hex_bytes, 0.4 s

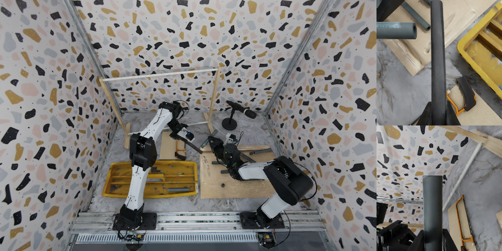R 137 730 508, -45 16 88, 30 95 -2, 18. L -1 741 500, 49 84 -22, -65 19 -74, 14. Camera 894, 1 77 64, 100 -1 0

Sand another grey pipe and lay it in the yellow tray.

7FF8008058058047F5FFF800800800800800800FFF
